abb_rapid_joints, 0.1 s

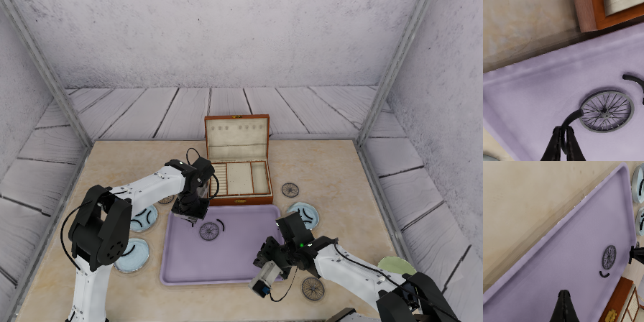R joints 29 71 29 -18 -28 -114, 200 -108 64, 16 62 -77, 45 64 62, 0. L joints -32 122 94 -62 0 -17, 347 89 47, 1 0 -100, -26 -97 0, 7. Camera -120 -51 869, 66 -2 -75, -1 -100 1
T_ROB_R: MoveAbsJ [28.6,71.2,29.2,-17.8,-28.5,-114.1], vmax, fine, tool0;
T_ROB_R: g_MoveTo 0.0;
T_ROB_L: MoveAbsJ [-32.0,121.7,94.4,-61.7,0.1,-16.6], vmax, fine, tool0;
T_ROB_L: g_MoveTo 6.9;

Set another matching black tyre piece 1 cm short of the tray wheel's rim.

T_ROB_L: MoveAbsJ [-32.3,123.2,93.8,-60.7,0.1,-13.2], vmax, fine, tool0;
T_ROB_L: g_MoveTo 3.3;
